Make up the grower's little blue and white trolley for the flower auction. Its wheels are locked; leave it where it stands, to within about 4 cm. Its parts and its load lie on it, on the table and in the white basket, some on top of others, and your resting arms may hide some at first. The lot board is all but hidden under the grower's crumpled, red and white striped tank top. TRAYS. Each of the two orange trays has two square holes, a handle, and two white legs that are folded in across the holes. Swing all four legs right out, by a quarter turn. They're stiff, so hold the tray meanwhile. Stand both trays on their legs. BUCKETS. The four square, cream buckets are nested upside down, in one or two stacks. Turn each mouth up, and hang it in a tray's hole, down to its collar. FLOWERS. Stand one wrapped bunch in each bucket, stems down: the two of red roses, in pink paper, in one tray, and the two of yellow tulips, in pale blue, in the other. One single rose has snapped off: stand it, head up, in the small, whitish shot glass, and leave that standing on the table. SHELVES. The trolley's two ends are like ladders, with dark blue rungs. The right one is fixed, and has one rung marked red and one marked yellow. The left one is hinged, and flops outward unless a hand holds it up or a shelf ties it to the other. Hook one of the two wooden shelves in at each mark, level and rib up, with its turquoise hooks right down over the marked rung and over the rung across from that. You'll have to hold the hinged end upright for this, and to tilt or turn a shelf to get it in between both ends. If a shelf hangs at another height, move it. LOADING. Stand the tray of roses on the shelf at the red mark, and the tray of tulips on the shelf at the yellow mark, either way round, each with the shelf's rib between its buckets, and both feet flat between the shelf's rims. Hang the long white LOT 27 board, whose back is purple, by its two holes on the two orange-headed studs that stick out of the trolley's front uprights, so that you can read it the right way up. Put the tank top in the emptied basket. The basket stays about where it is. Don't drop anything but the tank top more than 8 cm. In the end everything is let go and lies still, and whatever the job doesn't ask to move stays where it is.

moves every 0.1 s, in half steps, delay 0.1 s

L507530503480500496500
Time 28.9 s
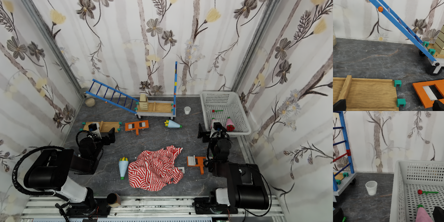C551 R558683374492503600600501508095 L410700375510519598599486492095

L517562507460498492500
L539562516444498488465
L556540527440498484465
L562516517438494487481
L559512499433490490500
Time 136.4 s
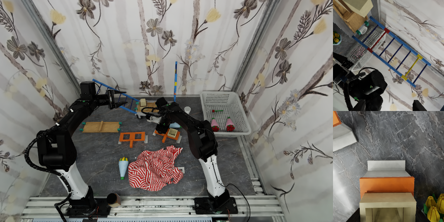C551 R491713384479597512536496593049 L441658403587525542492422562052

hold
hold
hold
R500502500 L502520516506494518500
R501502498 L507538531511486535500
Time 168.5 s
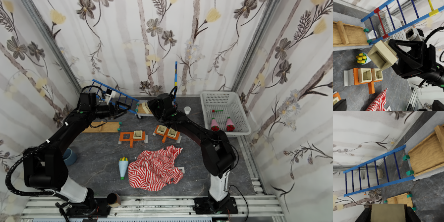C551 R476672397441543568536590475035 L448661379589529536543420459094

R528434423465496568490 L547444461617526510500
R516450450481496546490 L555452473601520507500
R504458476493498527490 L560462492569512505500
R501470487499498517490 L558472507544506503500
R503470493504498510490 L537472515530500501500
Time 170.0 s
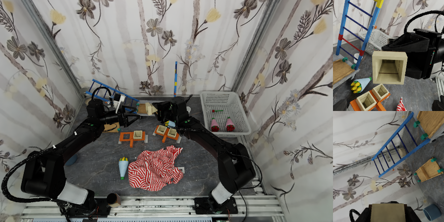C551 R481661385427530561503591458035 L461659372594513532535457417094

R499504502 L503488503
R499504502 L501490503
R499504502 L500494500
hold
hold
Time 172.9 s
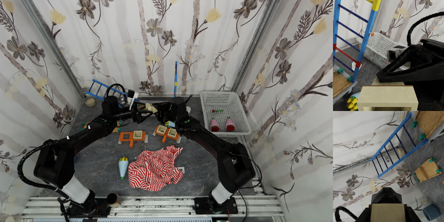C551 R481662385427531561503590457035 L476659379593513533536461415094

hold
hold
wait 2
L500502500500500500460
L498502499500500500460
L498502499500500500462
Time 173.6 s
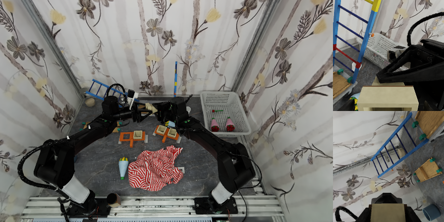C551 R481662385427531561503590457035 L476659379593513533536461415065

L498502499500500500483
L500502496500502500489
L500502496500502500490
L500502496500502500490
L500502496
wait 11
R503500497500500500518
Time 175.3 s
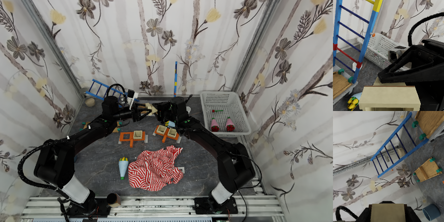C551 R481662385427531561503590457035 L476660379593513534536461415049

R505500493501498498518
R523496477499498497513 L500506500497500503490
R540490460 L494512508496494505490
R557482446 L482544518493484523490
R565474436 L470576526489476543490
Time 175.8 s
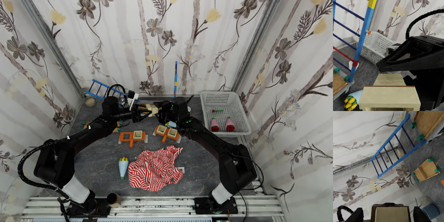C551 R484661383428532561503590457051 L476661378594514531534461414049

R546480452503498499500 L440610529493472575490
R527476470508498501500 L414636529495470602490
R510494480 L396628505498484614490
R504514486 L385624480497498618490
R504516486 L373618447488514618490
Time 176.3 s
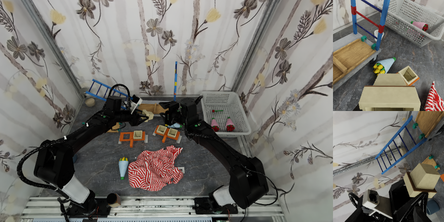C551 R490656378428530563501591458051 L468676380578550538554480418049

R504516486 L363610424481526620490
R504516486 L357586412473542619490
R503508488 L354564407465552615490
R503494493 L370540433463558606490
R502488496 L385522454460560596490
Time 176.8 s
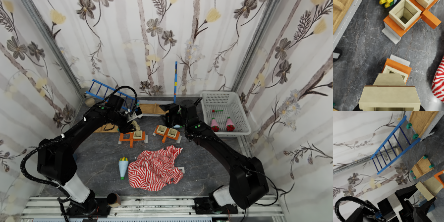C551 R491659377428532561503590457051 L450689370539589521539505408049

R501492498 L408518481465554579490
L423518492470550568490
L441540486476534548490
L455556488484522534490
L462552476486510524490
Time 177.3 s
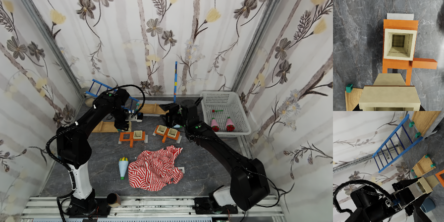C551 R491658376427531561503591458051 L440692374510599505508504400049

L468542474485504522490
L472526478488500519490
L475514483489500517490
L475514481489500515490
L476514479489500517490
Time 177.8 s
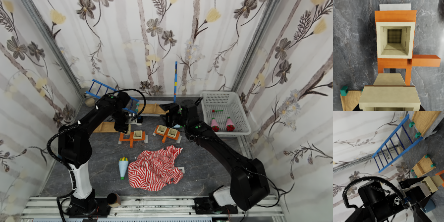C551 R491658376427531561503591458051 L439696373507600503504503400049

L476514479489498517490
L476514479487498516490
L479512478488498514490
L484508480489498511490
L490500487493498506490
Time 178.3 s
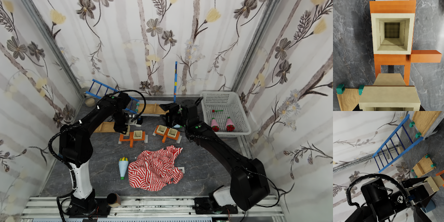C551 R491658376427531561503591458051 L436698372502600500504500400049

L496496494
hold
L503496503
L504496506
L504496506
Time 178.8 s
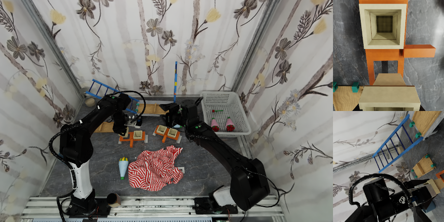C551 R491658376427531561503591458051 L435698370499600497504497400049

L505496504
L503498503
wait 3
L502510505503500497490
L504518510
L501526507503498499490
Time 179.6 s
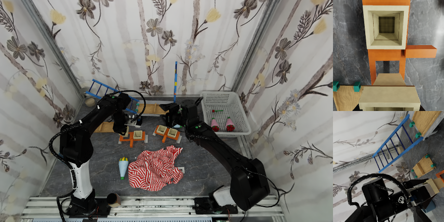C551 R491658376427531561503591458051 L436698371500600498504498400049

L499534497498498499490
L495532491
L497524492
L498514495
L496512494
